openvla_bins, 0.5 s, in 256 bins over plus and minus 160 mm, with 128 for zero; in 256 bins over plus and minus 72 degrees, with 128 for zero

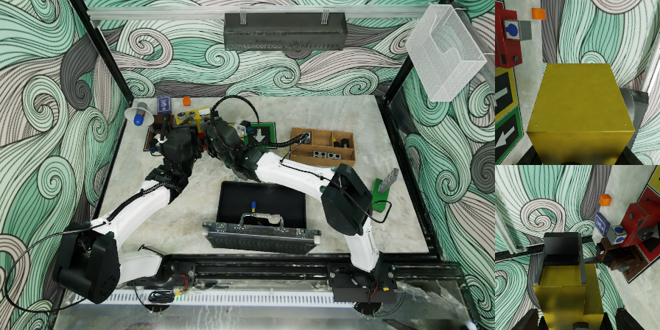R -127 -116 835, -48 -54 69, 11 74 66, 58. L -173 -117 837, 1 -69 73, -8 -72 -68, 53. Camera 888, -2 -52 -85

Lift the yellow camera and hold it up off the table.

127 126 130 128 128 128 163 128 128 128 128 128 127 102
